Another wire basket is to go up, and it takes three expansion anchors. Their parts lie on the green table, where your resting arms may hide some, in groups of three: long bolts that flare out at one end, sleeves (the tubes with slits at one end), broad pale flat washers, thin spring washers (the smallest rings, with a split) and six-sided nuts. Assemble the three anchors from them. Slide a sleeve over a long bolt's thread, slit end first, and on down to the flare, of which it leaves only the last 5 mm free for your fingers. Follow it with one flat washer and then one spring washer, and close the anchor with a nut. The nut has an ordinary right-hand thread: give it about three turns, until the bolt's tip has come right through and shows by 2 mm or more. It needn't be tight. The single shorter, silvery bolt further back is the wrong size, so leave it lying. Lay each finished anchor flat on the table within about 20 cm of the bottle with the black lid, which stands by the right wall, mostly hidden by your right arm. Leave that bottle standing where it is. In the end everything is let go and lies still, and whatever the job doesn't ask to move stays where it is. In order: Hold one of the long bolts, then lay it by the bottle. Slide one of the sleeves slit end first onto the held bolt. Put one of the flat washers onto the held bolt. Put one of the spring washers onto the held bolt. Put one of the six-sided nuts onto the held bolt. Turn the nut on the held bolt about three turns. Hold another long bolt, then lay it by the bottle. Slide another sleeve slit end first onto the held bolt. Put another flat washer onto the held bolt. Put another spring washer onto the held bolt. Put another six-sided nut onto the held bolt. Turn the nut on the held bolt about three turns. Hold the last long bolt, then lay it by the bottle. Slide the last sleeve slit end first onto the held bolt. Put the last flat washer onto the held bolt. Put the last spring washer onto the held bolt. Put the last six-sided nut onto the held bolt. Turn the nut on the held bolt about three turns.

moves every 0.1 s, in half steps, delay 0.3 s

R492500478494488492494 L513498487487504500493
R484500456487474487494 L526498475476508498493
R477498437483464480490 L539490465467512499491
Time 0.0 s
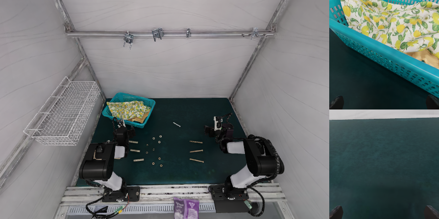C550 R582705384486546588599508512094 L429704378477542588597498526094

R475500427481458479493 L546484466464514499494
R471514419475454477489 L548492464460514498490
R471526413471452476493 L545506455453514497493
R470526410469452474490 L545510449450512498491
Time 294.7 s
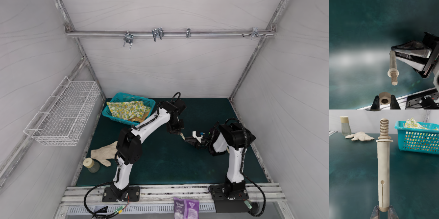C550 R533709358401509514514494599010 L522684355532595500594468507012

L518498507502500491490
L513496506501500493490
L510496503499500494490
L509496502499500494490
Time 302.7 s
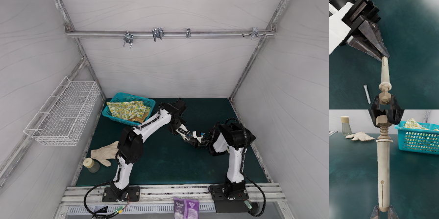C550 R533709358401509514514494599010 L525687358535594502420531448012

L498502506503516500490
L496502505501510498514
L496502505500506500512
L497502503498504499510
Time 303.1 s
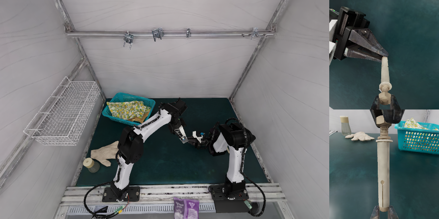C550 R533709358401509514514494599010 L525687358535594502411534468012

hold
L500490503
L502488504
L502488504
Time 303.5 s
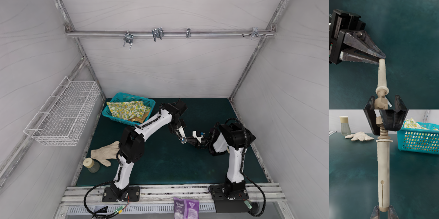C550 R533709358401509514514494599010 L525689358534594500410532471023

L502488504
L502488504
L500490503
L499494502
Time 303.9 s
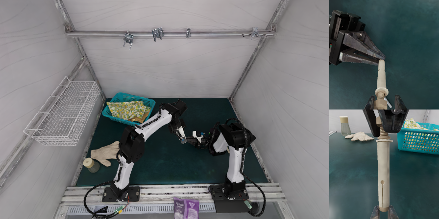C550 R533708358401509514514494599010 L525689358535594500410533471023

L500494500
L500494500
L500494500
L500496500
L500494500
L500496500
L500496500
L500496500
L498496499
L498496499
L498496499
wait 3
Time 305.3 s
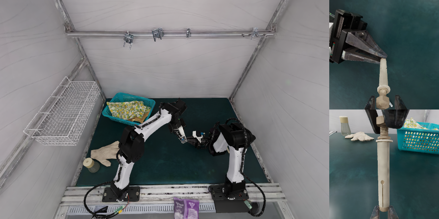C550 R533709358401509515514494599010 L525688358535594500411534471023

L498504499
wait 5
L498504499482456500500
L498504499464412499500
L498502499449376499500
L500500497442356498500
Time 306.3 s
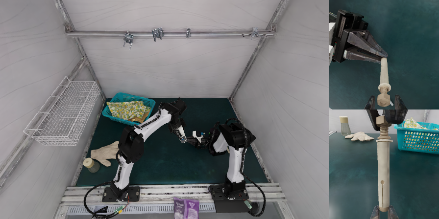C550 R533709358401509515514494599010 L525688358536593500412534468023

L500500497437346497500
L500500497437342497500
L500498497436340496500
L503496500436340496500
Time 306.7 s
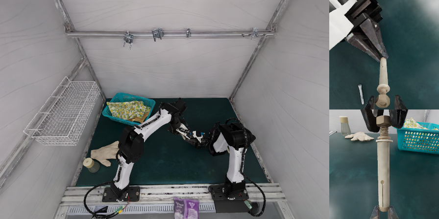C550 R533709358401509515514494599010 L525688358535594499449519416023

L504496501436338496500
L506496502437338497500
L506496502437338497500
L506496502437338497500
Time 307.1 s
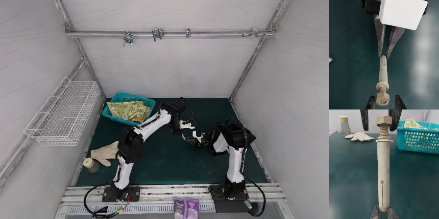C550 R533709358401509515514494599010 L524688357536593499531487406023

L506496502437338497500
L506496502437338497500
L505496504437338497500
L505496507439338499500
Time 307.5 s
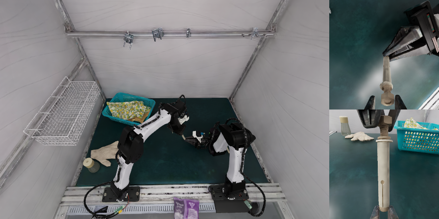C550 R533709358401509515514494599010 L525688357536593499582468452023

L504496508440338500500
L501496508439336501500
L501496508439338501500
L501496508438338503500
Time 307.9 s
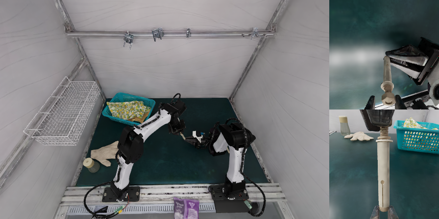C550 R533709358402509515515495599010 L526688356538593499584466542023

L499496507456382503477
L499496507473424504477
L496500505488460505487
L496500505495478506487
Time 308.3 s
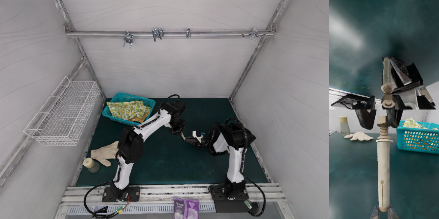C550 R533709358401509514514494599010 L526687357539592500541483590013

L496500505499488504487
L497500503519536505490
L499500502537584505490
L496500502555622506490
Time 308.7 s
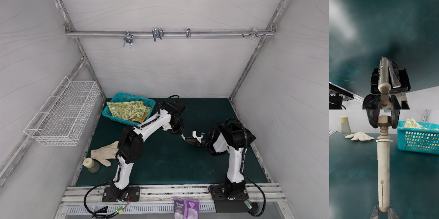C550 R533709358401509514514494599010 L526687358539592500526489596013

L497500503563644505490
L497502503567654504490
L497502503569660505490
L497502503570664503490
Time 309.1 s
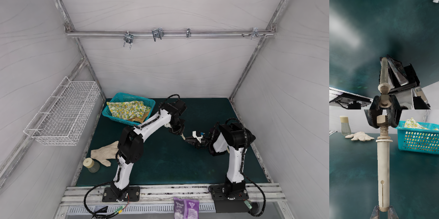C550 R533709358401509514514494599010 L526687357538592500563474573013

L496502502570666503490
L496502502570666503490
L496502502570666503490
L496502502570666503490
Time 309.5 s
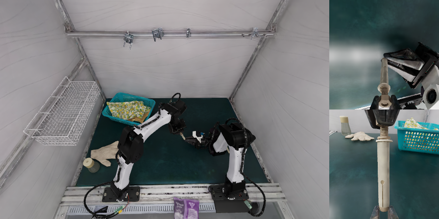C550 R533709358401509514514494599010 L526687357538593500593462502013

L495504503570666503490
L496502505570666503490
L496502505570668503490
L497502503570668503490
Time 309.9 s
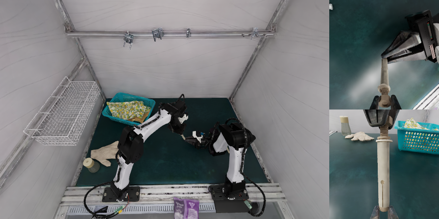C550 R533709358401509514514494599010 L525688357537593499557477421013

L499502504570668503490
L501502506570668503490
L501502506570668503490
L501502506568668502490
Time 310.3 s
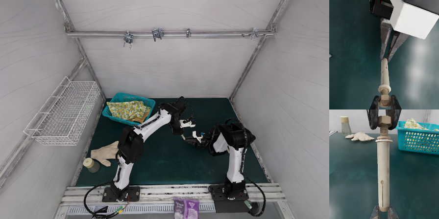C550 R533708358401509514514494599010 L525688357537593499494502400013

L502502507568666502490
L502502507550622502490
L502502504533578501490
R500504503 L501504506517544501490
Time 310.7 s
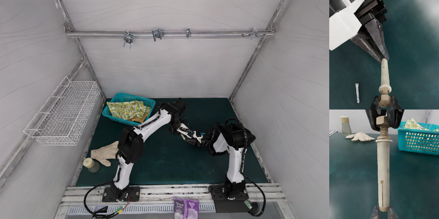C550 R533708358401509514513494599010 L525688357536593500427528438013

R500504503 L501504506512524502490
R499504502 L501504506507516501514
R499504502 L502504504504510501510
R502504501 L501504506503506500508
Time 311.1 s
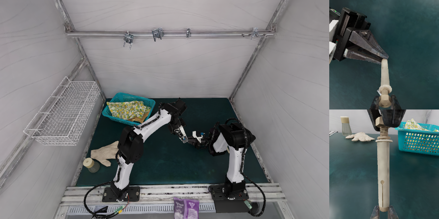C550 R532708358401509514513493599010 L525688357536593500412534466013

L503504505
L505506504
L503506503
L504506501
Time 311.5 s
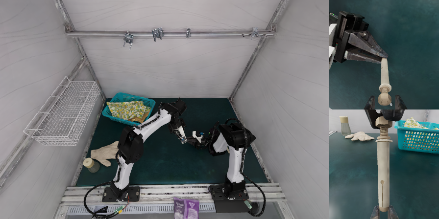C550 R533709358401509514514495599010 L525687358536593500411534471023

L503506500
L503506500
L502506501
L502506501
L503506500
L501504498
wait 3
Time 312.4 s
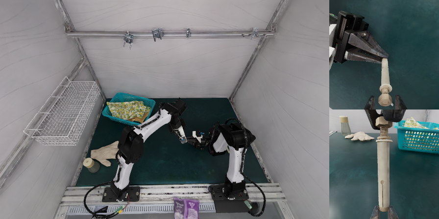C550 R533709358401509514514495599010 L525688358536593501411534471023

hold
hold
hold
L500502497482456500500
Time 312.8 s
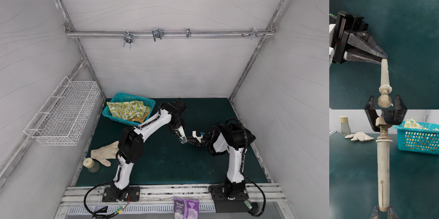C550 R533708358401509514514494599010 L525688358536593501411534471023

L500502497463412501500
L498502499449376499500
L498502499442358498500
L497500497437348497500
L498500496436344499500
L498500496434342498500
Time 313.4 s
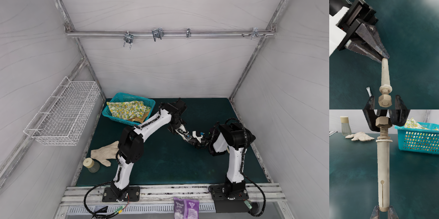C550 R533709358401509514514494599010 L525688358536593500435525428023

L498500496434342498500
L498500496434342498500
L498500496434340498500
L498500496436340499500
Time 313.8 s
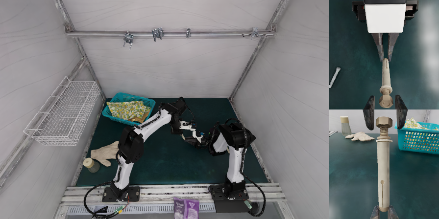C550 R533709358401509514514494599010 L525688357537593500504498400023

L497500497436340499500
L497498497436340499500
L497498500436340499500
L497498500436340499500
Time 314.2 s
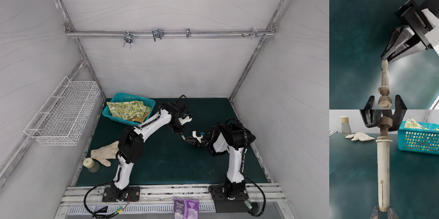C550 R533709358401509514514494599010 L526688357537593500571471436023

L497498500438342500500
L497498500438342500500
L497498500438342500500
L499498502438340500500
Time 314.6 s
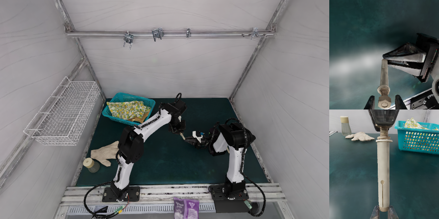C550 R533709358401509514514494599010 L526688357537593500590464524023

L497498503438340500500
L497498503455384501477
L497498503473428501477
L497496503487464503488
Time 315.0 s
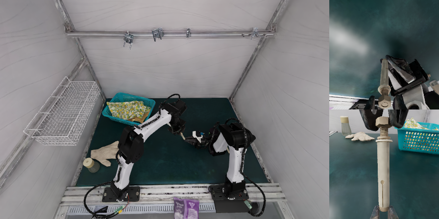C550 R533709358401509514514494599010 L526688357537593500553478582023

L497498503496482502488
L497498503499490502488
L497498500519538502490
L497498500539586503490
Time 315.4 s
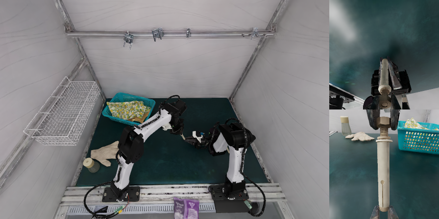C550 R533709358401509514514494599010 L526688358537593500526489596013

L497498500554624503490
L497498500563646503490
L497498500567656504490
L496500499570662503490
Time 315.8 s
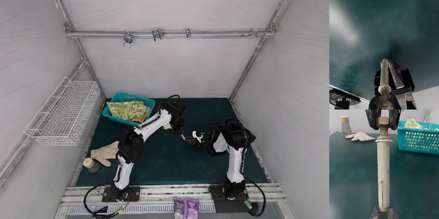C550 R533709358401509514514494599010 L526688357537593500549480585013

L496500499570664503490
L496500499570666503490
L494500501570666503490
L494500501570668503490
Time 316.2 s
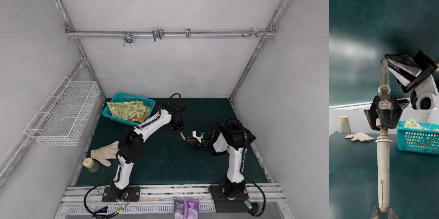C550 R533709358401509514514494599010 L526688357537593500590464523013

L494500501571668502490
L494500501571668502490
L494502501573670503490
L496502502573670503490
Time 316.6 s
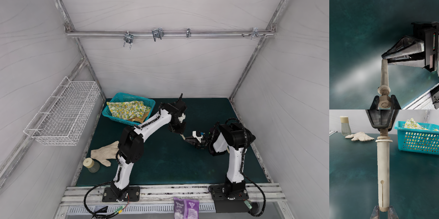C550 R533708358401509514514494599010 L526688357537593500577469445013

L496500502573670503490
L495500503573672503490
L496500502573672503490
L497500503571672505490
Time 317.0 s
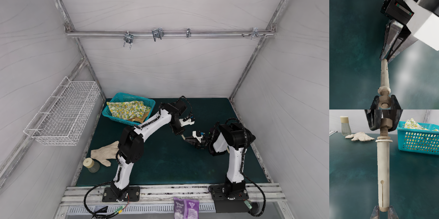C550 R533708358401509514514494599010 L525688357537593499515493401013

L497500503571672505490
L497500503571672505490
L496500505554628503490
L497498503534584502490
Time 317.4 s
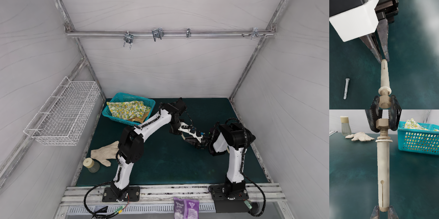C550 R533709358401509514513494599010 L525688357536593499435525428013

L495498503522546502490
L497498503512526502490
L496498502509516502514
L496498502506512502511
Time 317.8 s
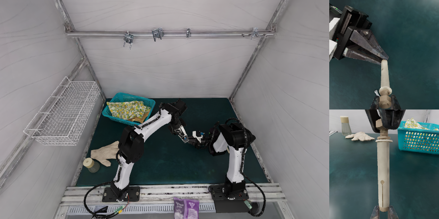C550 R533709358401509514513494599010 L525688358536593499413533463013

L497498503504506501508
hold
hold
hold
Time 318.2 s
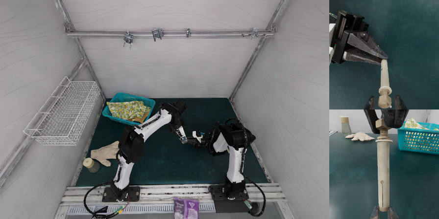C550 R533709358401509514513494599010 L525688358536593500411534470023

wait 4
L500498500483456499500
L498500499464412499500
L498500499450376498500
L498500496442356498500
